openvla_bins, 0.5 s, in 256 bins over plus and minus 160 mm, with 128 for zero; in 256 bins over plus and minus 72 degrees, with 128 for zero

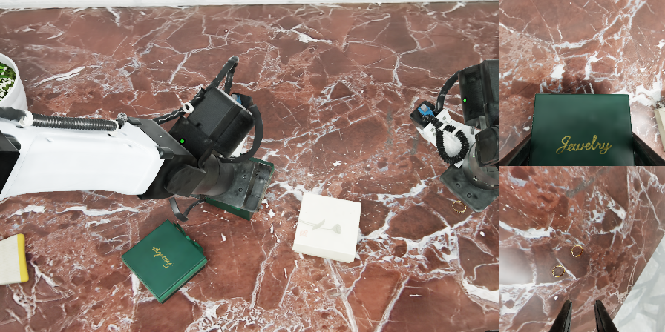R 320 14 748, 27 15 95, 69 -72 -8, 24. L -20 20 807, 30 9 95, 91 28 -32, 84. Camera 727, 0 -55 -83

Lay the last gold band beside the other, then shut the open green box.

128 128 128 128 128 128 65 129 135 133 140 124 130 220
